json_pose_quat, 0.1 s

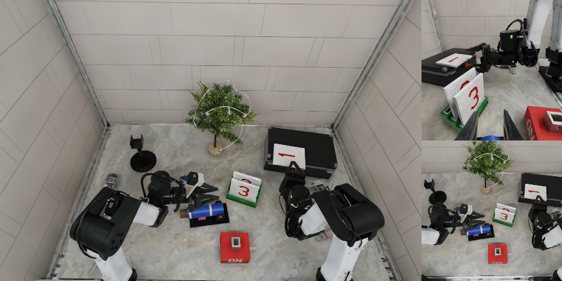R 402 -262 123, 98 -16 -9, 9 -2 100, 73. L 274 33 170, 11 -99 -5, -99 -11 0, 30. Camera -129 54 922, 65 -1 -76, 0 -100 1
{"right": {"position": [0.402, -0.262, 0.123], "rotation": [0.512, 0.566, 0.476, 0.437], "gripper": 0.073}, "left": {"position": [0.274, 0.033, 0.170], "rotation": [0.463, 0.538, -0.483, 0.513], "gripper": 0.030}}

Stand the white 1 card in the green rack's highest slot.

{"right": {"position": [0.417, -0.264, 0.117], "rotation": [0.512, 0.573, 0.476, 0.428], "gripper": 0.074}, "left": {"position": [0.273, 0.033, 0.170], "gripper": 0.031}}
